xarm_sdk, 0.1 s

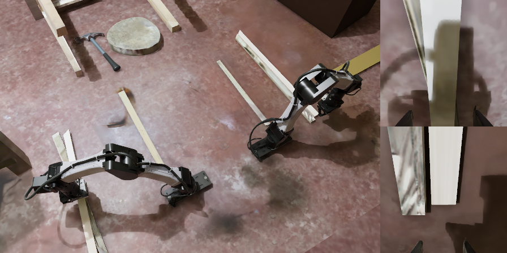R -2 -518 61, 0 0 -100, 3 -100 0, 36. L 173 633 50, 0 -1 -100, -14 -99 1, 57. Camera -378 419 1292, 44 -24 -87, -49 -87 0
right.set_servo_cartesian([-2.4, -517.7, 60.7, -180.0, 0.1, 1.9])
right.set_gripper_position(334)
left.set_servo_cartesian([173.1, 633.2, 50.2, 179.6, 0.1, -7.9])
left.set_gripper_position(524)

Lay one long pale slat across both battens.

right.set_servo_cartesian([-1.9, -517.9, 52.3, -179.9, 0.1, 1.9])
right.set_gripper_position(0)
left.set_servo_cartesian([173.4, 633.7, 46.5, 180.1, -0.1, -7.8])
left.set_gripper_position(521)
